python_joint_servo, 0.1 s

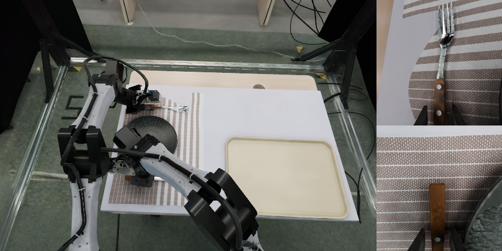R joints 49 128 99 -52 -7 -39, 289 134 17, 1 21 -98, 100 -2 0, 26. L joints 2 156 140 -59 41 92, 570 136 20, 22 -64 -74, -96 0 -28, 25. Camera 58 -16 798, 48 1 -88, 4 -100 1
right.servo_j([0.851, 2.240, 1.727, -0.904, -0.121, -0.686])
right.gripper.move(0.026)
left.servo_j([0.027, 2.719, 2.444, -1.036, 0.711, 1.602])
left.gripper.move(0.025)

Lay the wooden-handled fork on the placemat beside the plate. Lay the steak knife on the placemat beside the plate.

right.servo_j([0.859, 2.225, 1.708, -0.912, -0.125, -0.685])
right.gripper.move(0.030)
left.servo_j([0.028, 2.714, 2.433, -1.036, 0.705, 1.605])
left.gripper.move(0.024)
